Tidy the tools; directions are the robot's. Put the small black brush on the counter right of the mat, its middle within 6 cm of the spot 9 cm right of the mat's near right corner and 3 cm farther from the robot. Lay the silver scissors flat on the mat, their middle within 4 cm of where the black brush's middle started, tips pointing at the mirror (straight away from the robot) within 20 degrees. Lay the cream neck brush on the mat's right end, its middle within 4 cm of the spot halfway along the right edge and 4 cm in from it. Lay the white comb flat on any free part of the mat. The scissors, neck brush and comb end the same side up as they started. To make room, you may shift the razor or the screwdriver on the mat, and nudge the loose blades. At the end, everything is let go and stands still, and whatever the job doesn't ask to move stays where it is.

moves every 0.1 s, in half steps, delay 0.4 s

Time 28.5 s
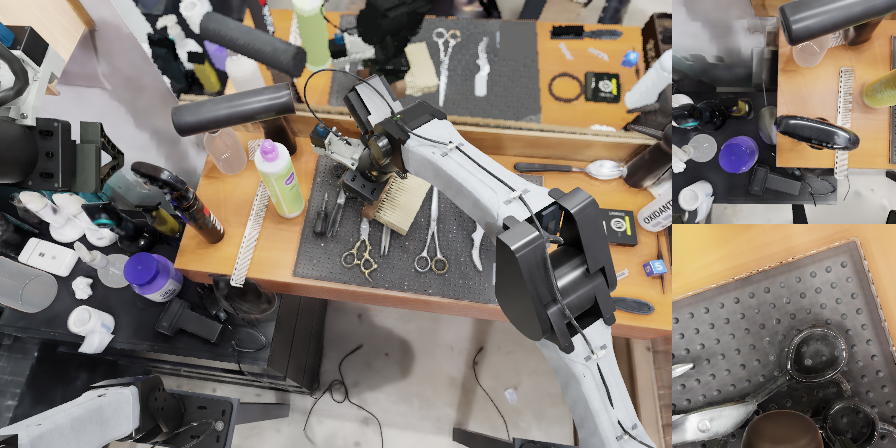C567 R498674343465592518547501588050 L421600315504587548599501489093

R500496503
R500496503
R500496503
R500496503502500501462
R500496503502500501462
R500496503500500500481
R500496503500500500488
R500496503502500501488
R498496506502500501488
R499496504
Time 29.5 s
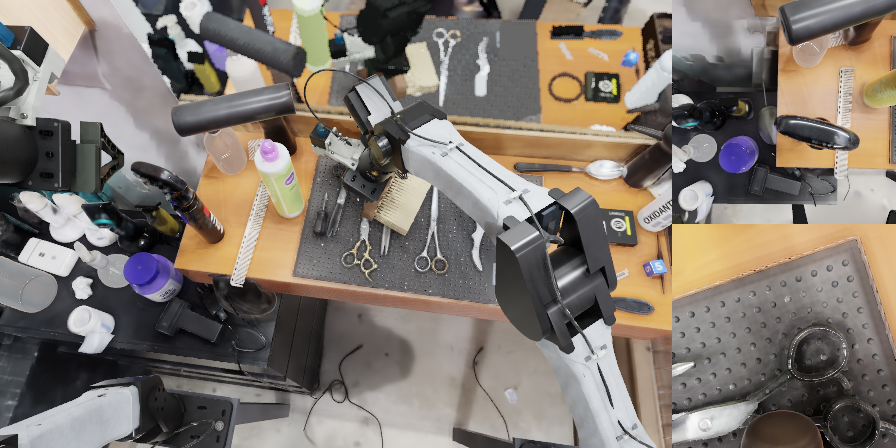C567 R498674343465592518547501588025 L421600315504587548599501489093

R499496504
R498488506503500502490
R498480506
R494462511508500506490
R489444517512500507490
R490428515512500507490
R490416515512500507490
R502424507506504505490
R512434502503508502490
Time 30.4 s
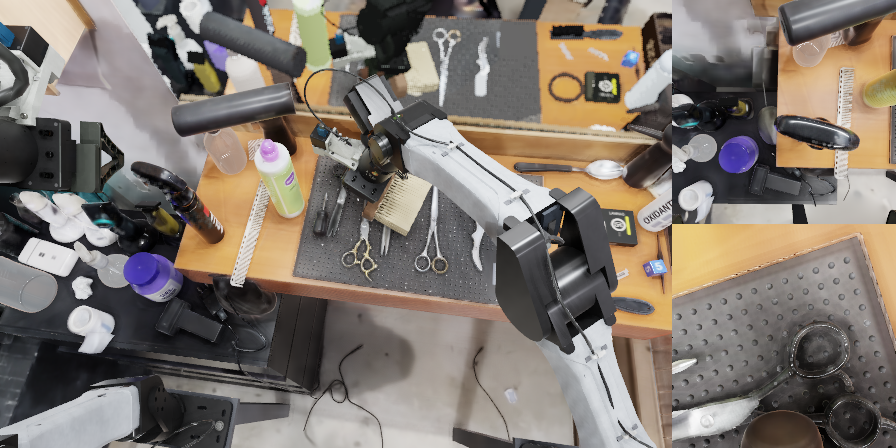C567 R498673343465592518547501588025 L421600315504587548599501489093

R537448496502520501490
R558456495504530501490
R597472488501548498490
R629490485498562496490
